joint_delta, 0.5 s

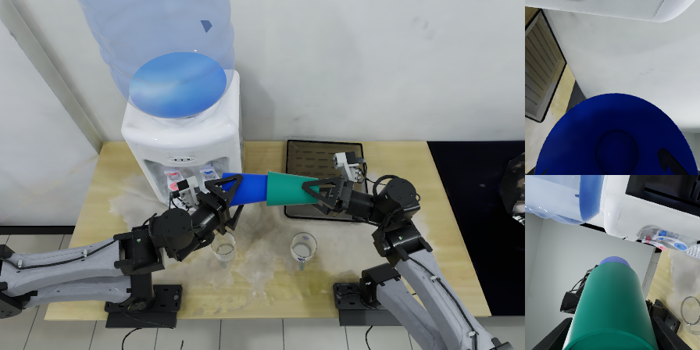R joints 17 33 28 9 -55 76, 168 -109 312, 31 95 4, 27 -5 -96, 64. L joints -76 45 35 5 -34 -100, 171 44 306, 75 -65 -8, 13 3 99, 76. Camera -180 2 916, 54 -2 -84, -1 -100 1

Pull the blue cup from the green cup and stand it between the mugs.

R349489455631347475460 L528405466394497503459
